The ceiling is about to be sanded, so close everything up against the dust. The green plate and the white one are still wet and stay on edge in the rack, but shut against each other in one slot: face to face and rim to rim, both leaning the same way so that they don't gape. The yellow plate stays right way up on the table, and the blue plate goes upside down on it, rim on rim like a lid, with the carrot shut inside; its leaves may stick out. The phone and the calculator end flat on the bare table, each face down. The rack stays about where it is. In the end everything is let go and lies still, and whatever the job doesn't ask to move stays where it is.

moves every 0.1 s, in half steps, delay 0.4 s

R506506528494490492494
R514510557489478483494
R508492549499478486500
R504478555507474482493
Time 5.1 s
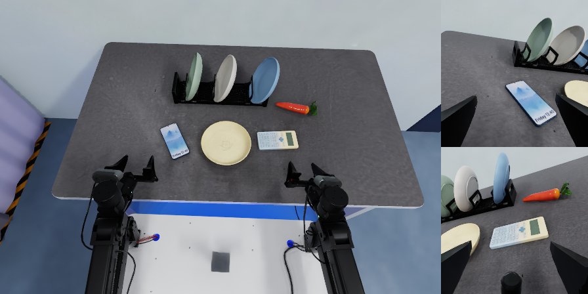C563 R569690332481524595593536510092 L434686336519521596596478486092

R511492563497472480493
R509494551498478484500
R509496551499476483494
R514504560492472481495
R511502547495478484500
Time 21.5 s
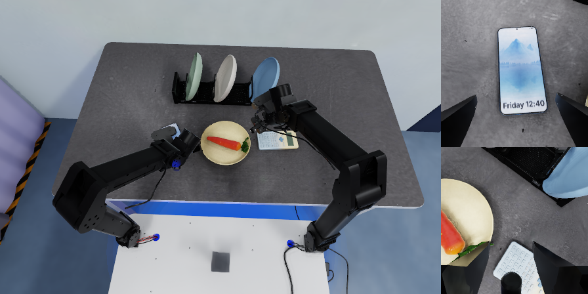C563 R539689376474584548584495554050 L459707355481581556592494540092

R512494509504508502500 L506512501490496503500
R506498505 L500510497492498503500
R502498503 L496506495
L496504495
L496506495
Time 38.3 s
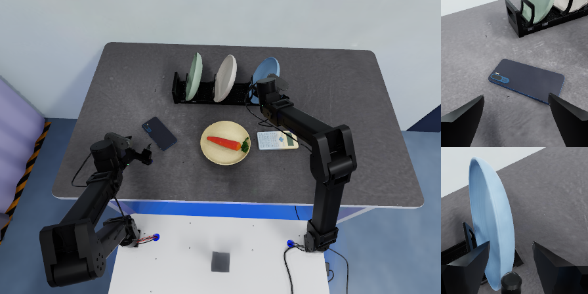C563 R553689410523553582586528457050 L428698357525551582593510465075

R498502507500496500460
R496500505500496500460
R498500504500496500463
R498502501500496500482
R498502501500498500490
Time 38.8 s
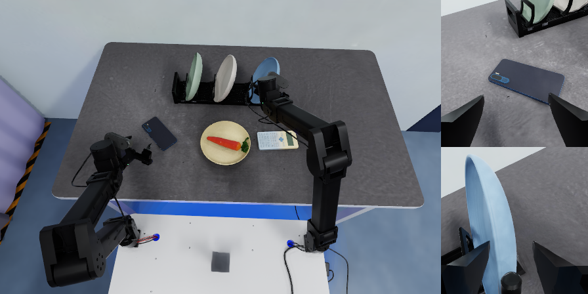C563 R554692414523553581586528458037 L428698357525551582593510465075

R498502501500498500490
R498502501500498500490
R494496499499500493490
R492488499501500484490
R492484499499502476490
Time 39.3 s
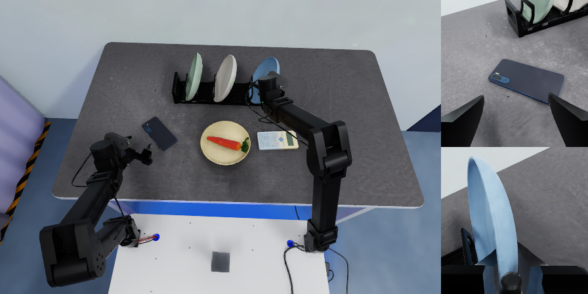C563 R554692415522553582587527459011 L428698357525551582593510465075

R492480499498502474490
R497486500498502481490
R503492498498502491490
R507494499
R507494499
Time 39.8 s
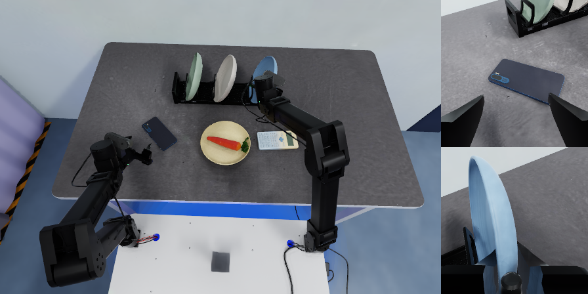C563 R551690415527551582590518459011 L428698357525551582593510465075

R507496499
R507496499
R506496501
R504496499
R503496500
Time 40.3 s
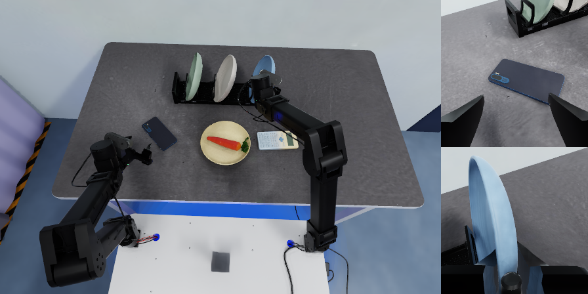C563 R551689415528551582590515460011 L428698357525551582593510465075

hold
hold
hold
hold
R496492501500500490490
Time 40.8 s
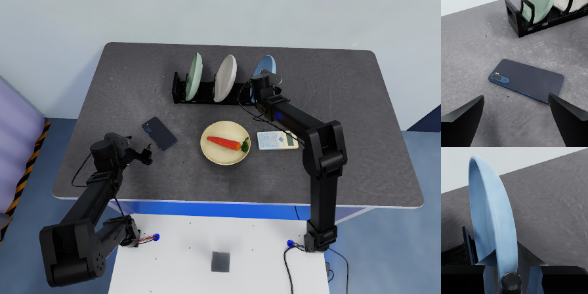C563 R552689415530550581590514459011 L428698357525551582593510465075

R493486501500498480490
R490480500500498474490
R487480500500498474490
R490468500500498480490
R497456500500498487490
R499442498500500490490
R498430497499500493490
R495418494501498489490
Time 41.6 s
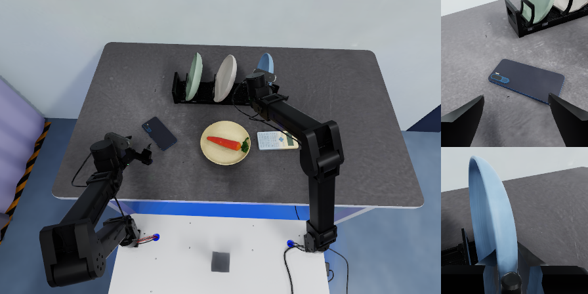C563 R550685415537545581591498459011 L428698357525551582593510465075

R493414491501496484490
R492436471500490477490
R492462453501486472490
R491486439504480466490
R490496435506476465490
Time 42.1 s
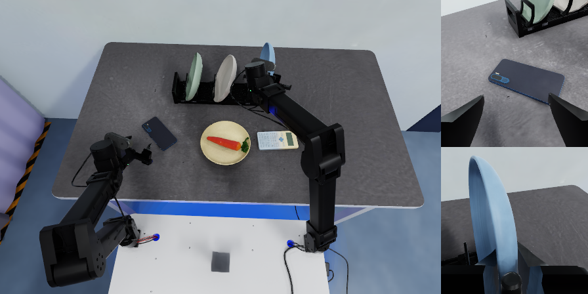C563 R550669415541541582591490460011 L428698357525551582593510465075

R490494435509474465490
R489488437510474467490
R488488436510474467490
R487492434510474467490
R481494436510472467490
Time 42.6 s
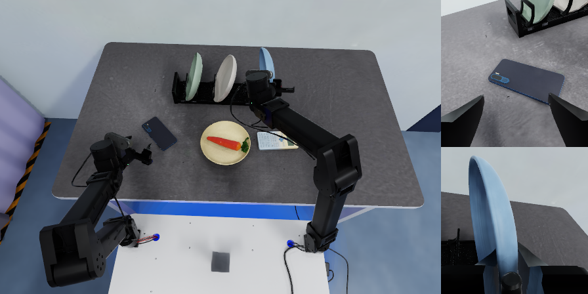C563 R549667400537531587590466474011 L428698357525551582593510465075

R476494440509472465490
R471496444509470465490
R467498445509470465490
R462502448508470468490
R459502451508470468490
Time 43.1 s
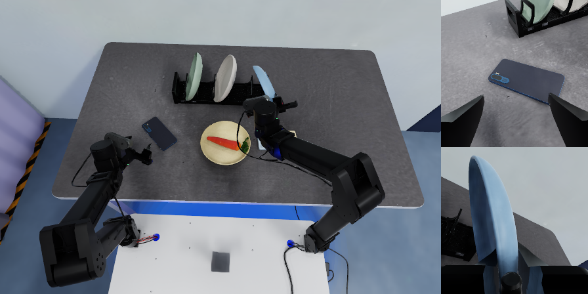C563 R547668384527519594581442488011 L428698357525551582593510465075

R454504454510472467490
R450506455509470465490
R445508459509470465490
R444510460507470467490
R438512462508470468490
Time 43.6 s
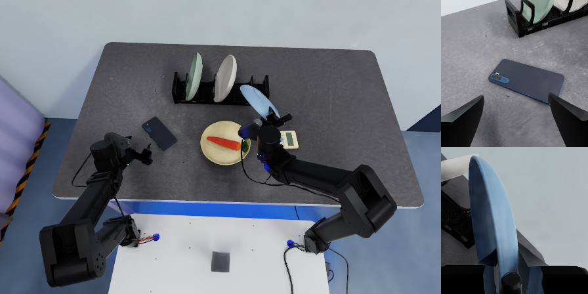C563 R541671372512510599562422500011 L428698357525551582593510465075

R435516465507470467490
R431518467507470467490
R433516469507470467490
R456508479507480479490
R461506479507482482490
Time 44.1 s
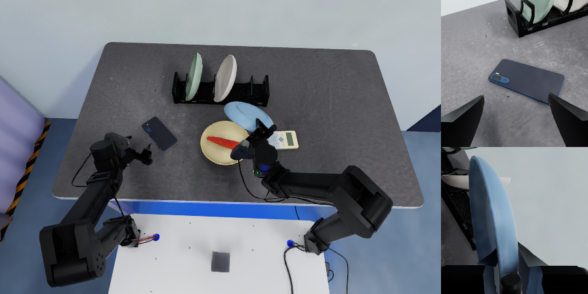C563 R529675363494506600536407508011 L428698357525551582593510465075

R460508478505482484490
R456512476504480482490
R469506483503484488490
R475502487503486490490
R475502487504488492490
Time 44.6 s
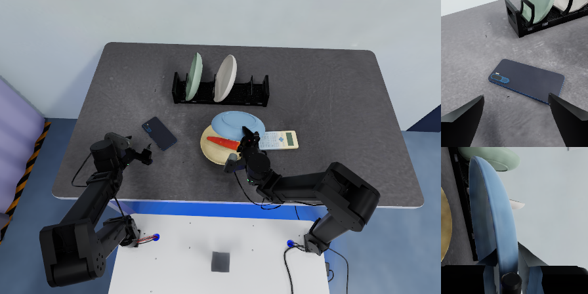C563 R519679359481506598515402509011 L428698357525551582593510465075

R472504484502486493490
R475502487502488493490
R476498488504488495490
R476500488504488495490
R476498488502488496490
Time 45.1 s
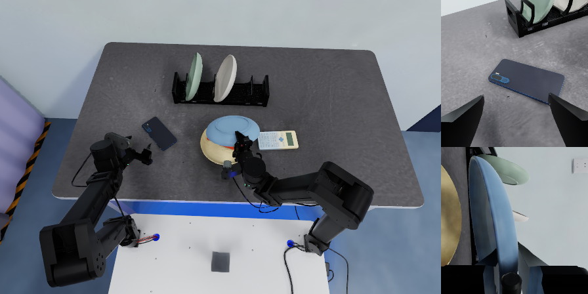C563 R514682356475507596503400509011 L428698357525551582593510465075

R479496489502490499490
R484496492503492500490
R489496493501492502490
R491494495502494503490
R491494495501494504490
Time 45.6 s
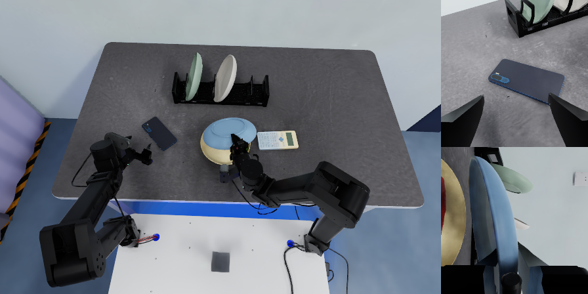C563 R510683355471508595497400508011 L428698357525551582593510465075

R494494495501494504490
R494496495500494503490
R498496497
hold
hold
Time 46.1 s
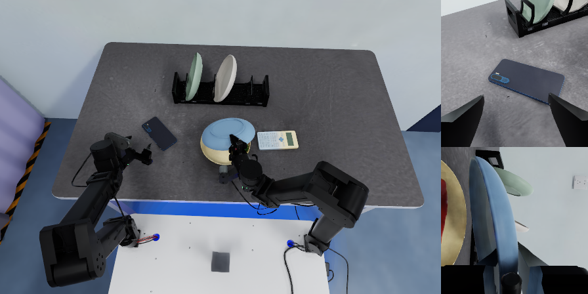C563 R509683354469508595496400507011 L428698357525551582593510465075

hold
hold
hold
R499520498
R500538497
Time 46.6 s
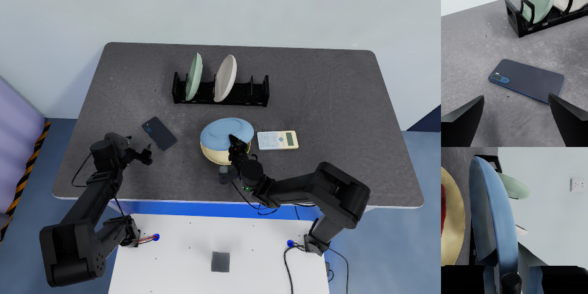C563 R509682354467508594498400507011 L428698357525551582593510465075

R500544497
R498536497
R498526497
R499522498
R497512502489500499534
R492508503474500492534
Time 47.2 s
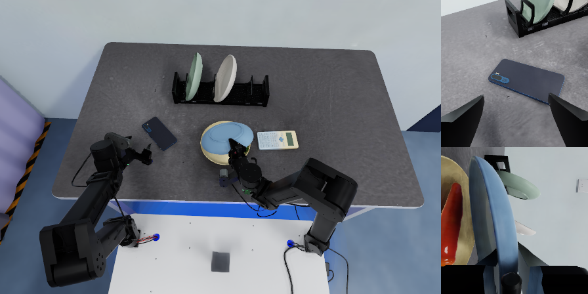C563 R509691354467509594496400508011 L428698357525551582593510465075

R492516503462500487540
R496530501457500483536
R502536499455500482540
R502536496457500480529
R506538488458500482513
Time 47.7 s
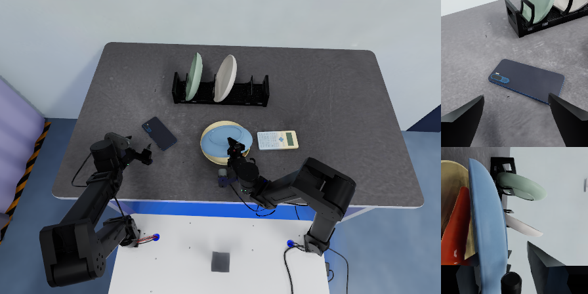C563 R508692354468519593495402519049 L428698357525551582593510465075

R508542481457498483500
R510540477457498483500
R509536475457500483500
R509532473459500483500
R512530473459500483500
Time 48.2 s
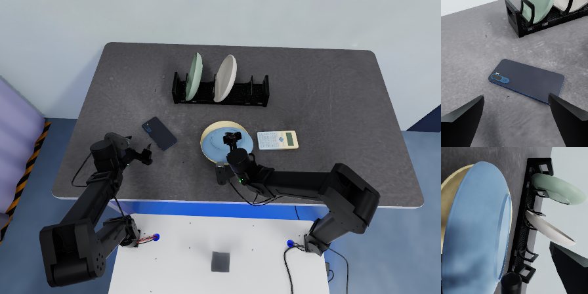C563 R508697353472551581484414548091 L428698357525551582593510465075

R511524479472500486500
R509522483477498490500
R506520485478498492500
R505520486478498492500
R505520486481500492500
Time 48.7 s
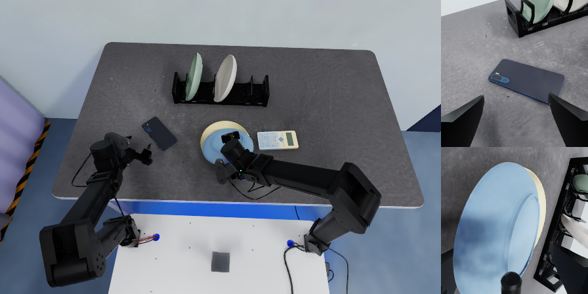C563 R510702349478574564477433570091 L428698357525551582593510465075

R506522488481500492500
R504522489482498493500
R504516492488498494500
R502510493494498495500
R502504496
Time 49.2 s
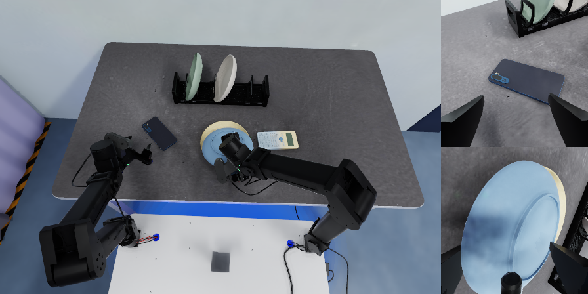C563 R510706347482583553474444579091 L428698357525551582593510465075

R500504497
R500504497
R500504497
hold
hold
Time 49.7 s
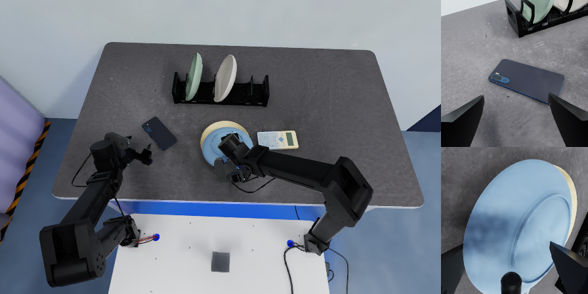C563 R511707346483585550473448581091 L428698357525551582593510465075

hold
hold
hold
R501498494
R503498490
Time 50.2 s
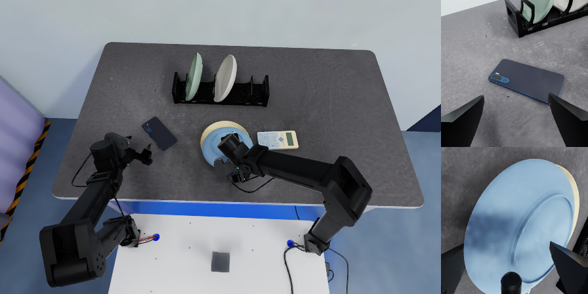C563 R511708346484586549472449581091 L428698357525551582593510465075

R503504500
R506510511
R505512519
R503510520
R499504516
R497500515
R498500517500500500500
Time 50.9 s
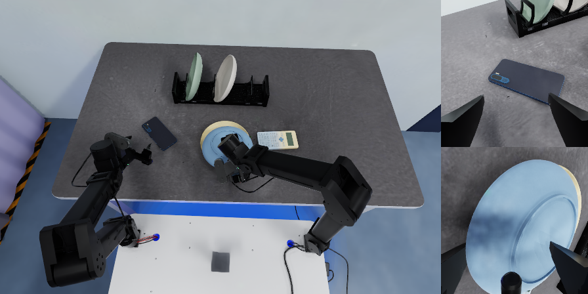C563 R512709346484586548471450582091 L428698357525551582593510465075

R498500517
R499502516
R498502514498500501500
R500502513
R502502506
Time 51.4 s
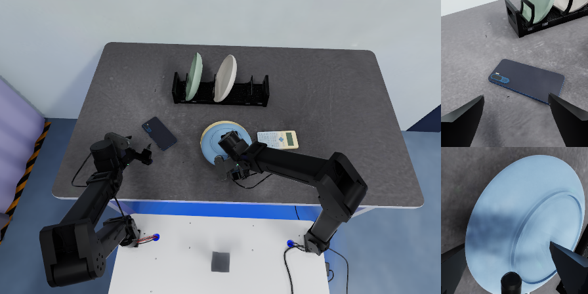C563 R511710350484586548471450582091 L428698357525551582593510465075

R504502502
R503502500
R503504500
R503502500
hold
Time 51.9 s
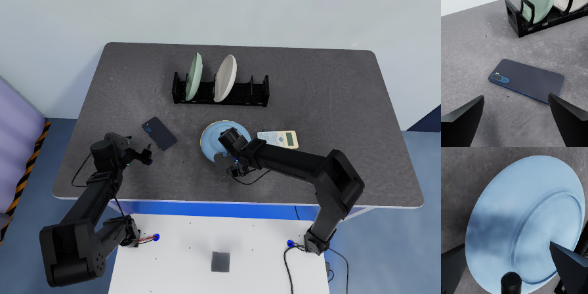C563 R511710352483587547471450582091 L428698357525551582593510465075

R503502500
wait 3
R504494495
R506486488
R507478482
R504474482
R499482493
R497490502
R493492511
R492490516
R494492512
R495492506
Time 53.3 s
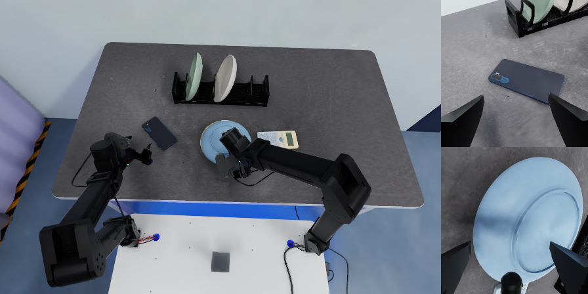C563 R512707349484587546471451582091 L428698357525551582593510465075

R494492502
R494492502
R494492502
R495492504
R495494504
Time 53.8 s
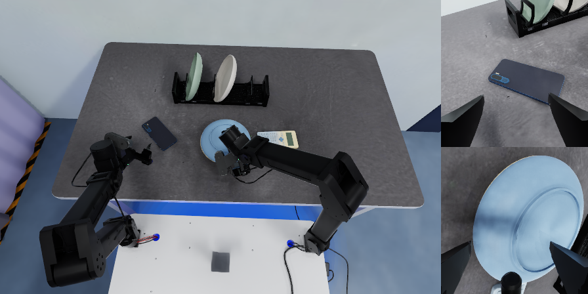C563 R512706351484587546471451583091 L428698357525551582593510465075

R497494502
R497496502
R498496501
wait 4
R505486481503502500500
R508468461508500501500
R523454464502502506500
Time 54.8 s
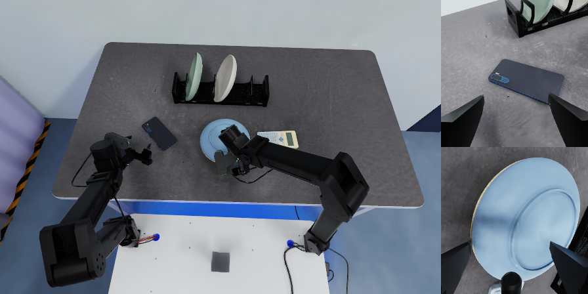C563 R511705351484587547472450582091 L428698357525551582593510465075

R540452477495502509500
R560478499485502514500
R569510510477500516500
R563526512475498514500
R557522511478496517500
R558520513478496520500
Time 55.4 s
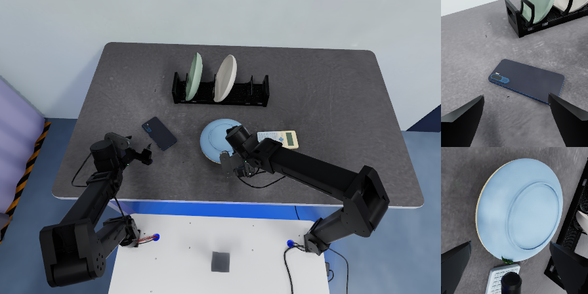C563 R517694347478584550477446581091 L428698357525551582593510465075

R558520513478496520500
R557522511478494520500
R560522512476494521500
R555516513478496520500
R554514511479496522500
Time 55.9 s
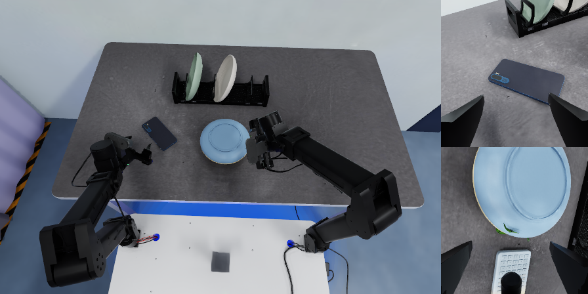C563 R533698354467587537485456589091 L428698357525551582593510465075

R555516513477496523500
R554516511476496521500
R553516510477494523500
R556514510476496524500
R555514508477496523500
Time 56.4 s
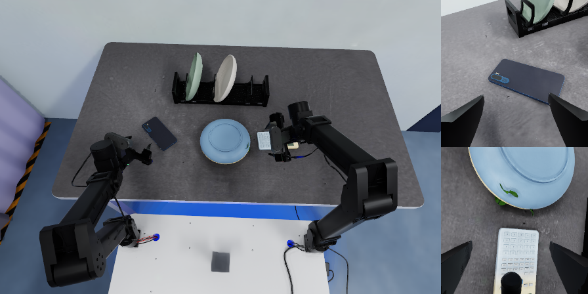C563 R548702360454586524491469595091 L428698357525551582593510465075

R552512505476496524500
R551512506476496524500
R549512505477498523500
R526506495483498518500
R518502494485498517500
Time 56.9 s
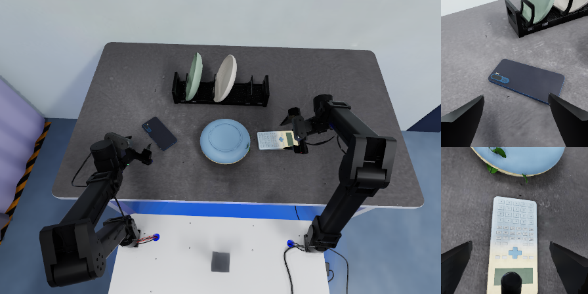C563 R563705366441580511493482598091 L428698357525551582593510465075

R518502497487498515500
R522504498485500514500
R516502495485500514500
R511500494487500513500
R508502491489502511500
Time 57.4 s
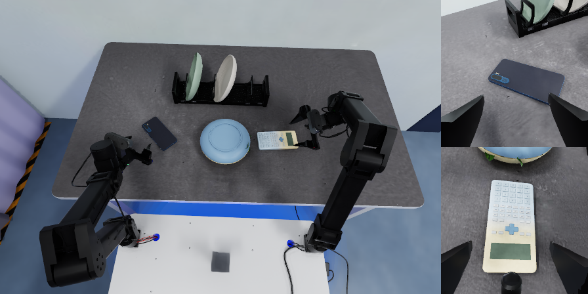C563 R573707369433574503494491599091 L428698357525551582593510465075

R507502492489502511500
R506500495489500511500
R508500494487500510500
R504500492489500509500
R499500488491502507500
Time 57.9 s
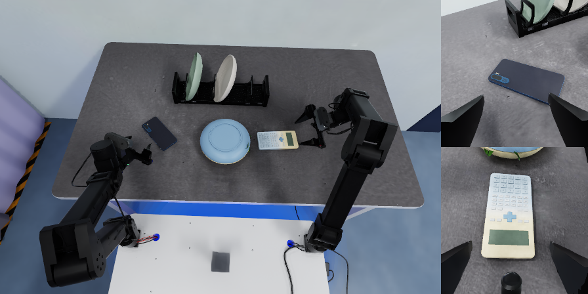C563 R577708371430571500495495600091 L428698357525551582593510465075

R494500489493502508500
R494498489495502506500
R494498489494502505500
R495498491494502505500
R497498492494500505500
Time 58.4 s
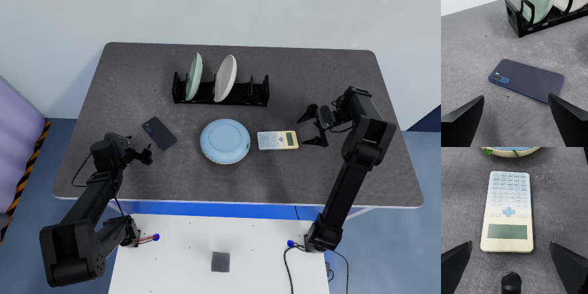C563 R579708372428570498494498600091 L428698357525551582593510465075

R496498495
hold
hold
hold
hold
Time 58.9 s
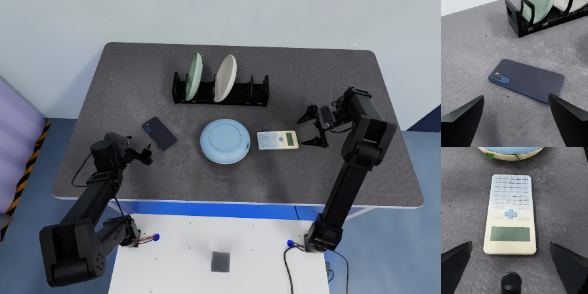C563 R579708370427568496495500600091 L428698357525551582593510465075

hold
R489520499
R480534498
R482530499
R485526504
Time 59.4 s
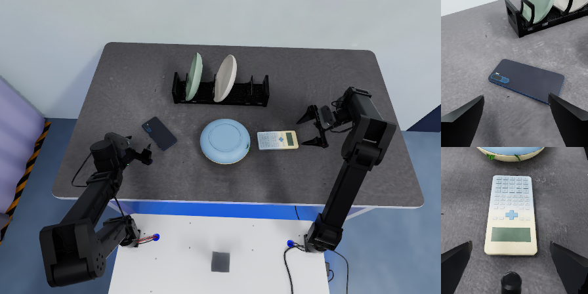C563 R579708370427568496495501600091 L428698357525551582593510465075

R488524501
R488524501
R491516502
R494514502
R493516501
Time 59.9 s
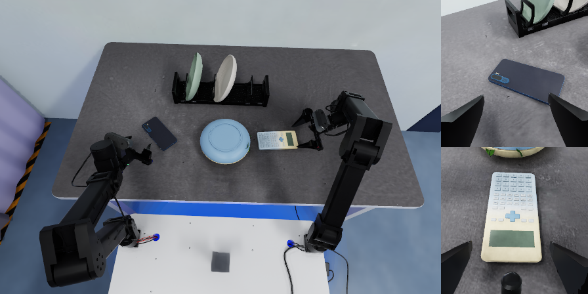C563 R575714370427568495494500600091 L428698357525551582593510465075

R492518499
R493518501
R496512501
R496510501
R496508501
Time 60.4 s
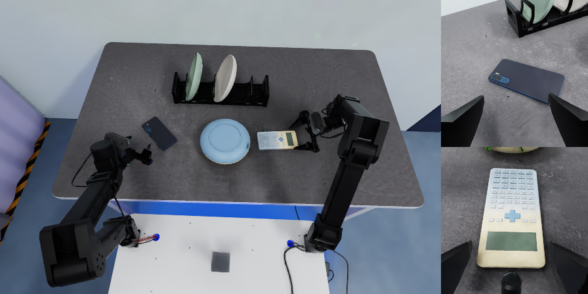C563 R573717370427568495494500600091 L428698357525551582593510465075

R497506500498502501474
R499504498498502501474
R500502500498502501485
R500502500500502500487
R500504500500502500487
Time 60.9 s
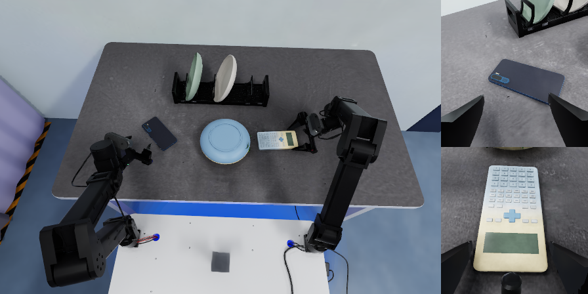C563 R572719370427568495494500600081 L428698357525551582593510465075

R502504499500502500486
hold
hold
R502504499
hold
